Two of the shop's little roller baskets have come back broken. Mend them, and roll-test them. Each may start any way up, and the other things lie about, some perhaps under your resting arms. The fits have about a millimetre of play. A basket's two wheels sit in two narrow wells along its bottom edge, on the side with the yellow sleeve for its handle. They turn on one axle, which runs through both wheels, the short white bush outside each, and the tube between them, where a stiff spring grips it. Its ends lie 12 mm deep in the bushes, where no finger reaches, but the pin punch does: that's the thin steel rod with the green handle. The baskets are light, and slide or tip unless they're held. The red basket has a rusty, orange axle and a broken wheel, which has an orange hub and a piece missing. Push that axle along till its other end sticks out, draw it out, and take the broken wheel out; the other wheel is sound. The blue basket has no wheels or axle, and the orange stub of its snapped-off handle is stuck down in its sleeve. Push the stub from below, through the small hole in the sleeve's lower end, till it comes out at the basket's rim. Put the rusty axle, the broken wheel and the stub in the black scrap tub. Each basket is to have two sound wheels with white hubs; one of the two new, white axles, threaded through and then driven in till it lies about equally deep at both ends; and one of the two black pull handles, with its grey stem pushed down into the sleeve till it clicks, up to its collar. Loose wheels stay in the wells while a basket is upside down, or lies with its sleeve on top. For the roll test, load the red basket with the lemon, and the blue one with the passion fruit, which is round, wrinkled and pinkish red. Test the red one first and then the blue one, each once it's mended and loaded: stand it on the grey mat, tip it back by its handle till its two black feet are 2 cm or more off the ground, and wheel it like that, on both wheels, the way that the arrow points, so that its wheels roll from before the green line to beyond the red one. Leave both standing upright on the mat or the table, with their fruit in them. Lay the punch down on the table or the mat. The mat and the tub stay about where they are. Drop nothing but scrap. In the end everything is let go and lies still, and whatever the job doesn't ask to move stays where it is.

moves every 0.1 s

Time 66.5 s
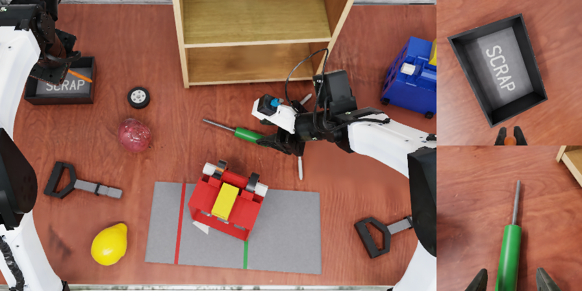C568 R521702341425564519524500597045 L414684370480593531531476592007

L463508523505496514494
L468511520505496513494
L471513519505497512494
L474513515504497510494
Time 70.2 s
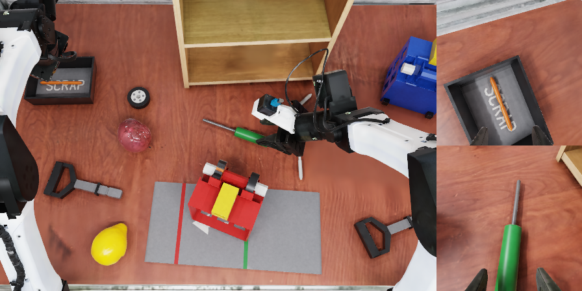C568 R521702341425564519524500597045 L406685374465588534537480591040

L551444465498523501489
L548459465496523501489
L541475468495520500494
L538483469494520500500
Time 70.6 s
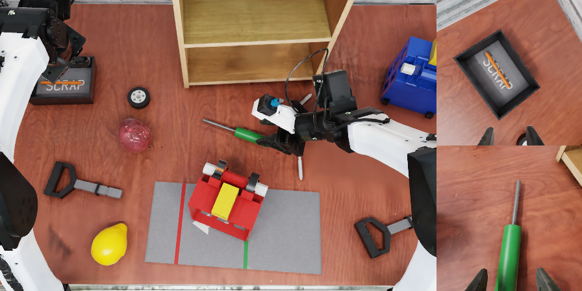C568 R521702341425564519524500597045 L419672366470587539556483581029

L539483469494520499500
L538479470496519499500
L540477469497520499500
L540479468497520499500
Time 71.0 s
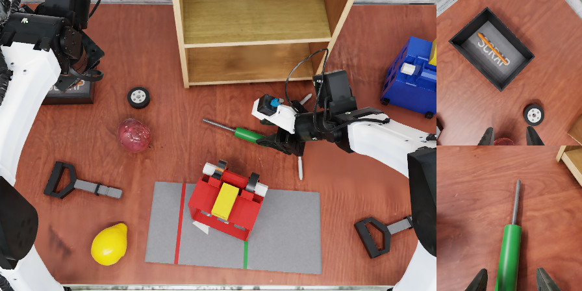C568 R521702341425564519524500597045 L430668358476589539570488571029

L538482469497519499500
L538484469496519499500
L539485467496520499500
L536487468496518499500
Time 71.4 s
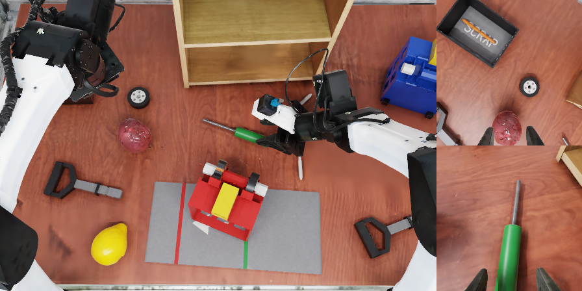C568 R521702341425564519524500597045 L441665351482590540582491557029

L538488467496519499500
L538488466496519499500
L535490468495518499500
L536491467495519499500
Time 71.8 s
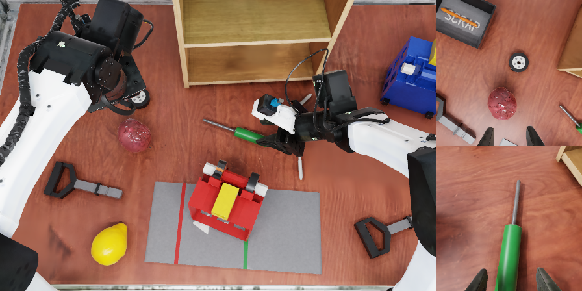C568 R521702341425564519524500597045 L452663344487591540591494541029

L536492466495519499500
L534493467496518499500
L535494465496519499500
L535495465495519499500
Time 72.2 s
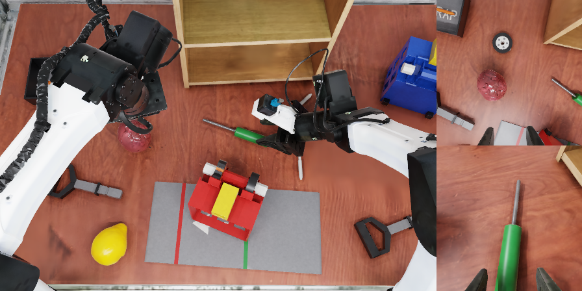C568 R521702341425564519524500597045 L463662337493592538597497524029

L532496467495518499500
L533497467495518499500
L534498466495518499500
L532498467495517499500
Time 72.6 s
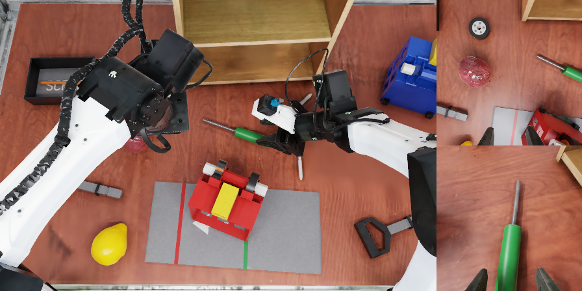C568 R521702341425564519524500597045 L474663329498593536600500506029

L533501466495518499500
L533503466495518499500
L531504467495517499500
L531507468494517499500
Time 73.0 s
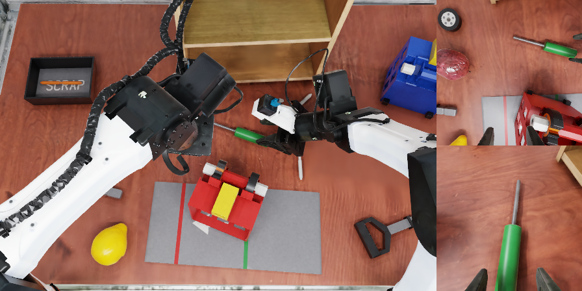C568 R521702341425564519524500597045 L485664321503594533599501489029

L527509471494515500500
L524511474494514500500
L521512477494512500500
L517512482494509500500
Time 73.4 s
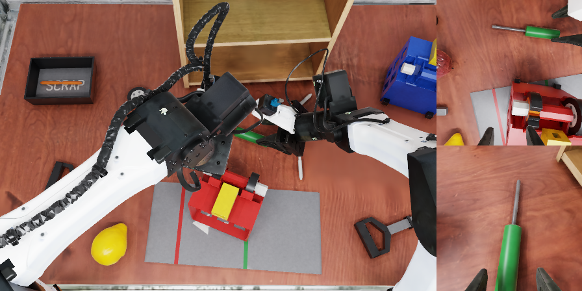C568 R521702341425564519524500597045 L491665316506595530597501477029

L515511485495508500500
L514510486496507499500
L513508487496507499500
L512508488496506499500
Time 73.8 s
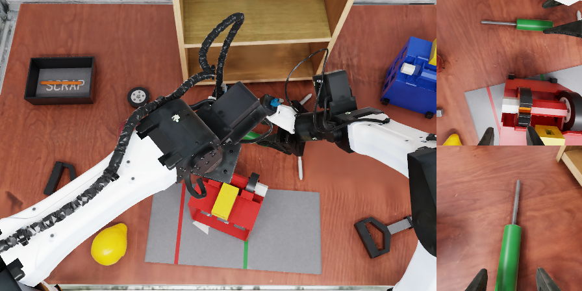C568 R521702341425564519524500597045 L495667313507596528596502470029

L512507488496506499500
L512507488496505499500
L512507488496505499500
L510506490496504499500
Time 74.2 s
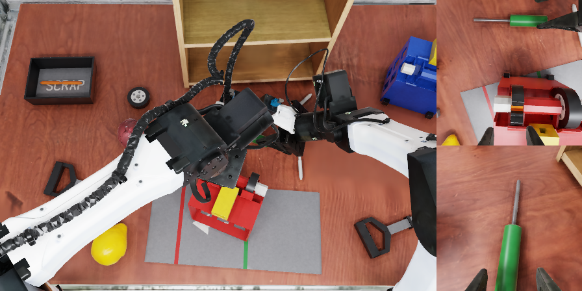C568 R521702341425564519524500597045 L496669312507596527594503467029

L508504492497503498500
L506503493497503498500
L505502493497502498500
L505502493497502498500
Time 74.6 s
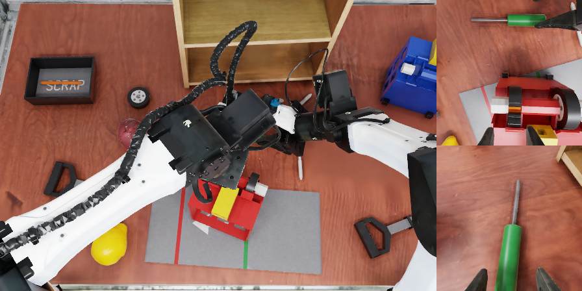C568 R521702341425564519524500597045 L497669311507596527594502466029

L505502493497502498500
L504502493497502499500
L502502495
L501501497
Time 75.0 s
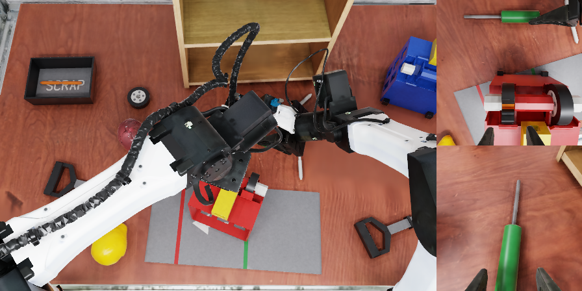C568 R521702341425564519524500597045 L499669310509596525594500465029

L499501499
hold
hold
hold
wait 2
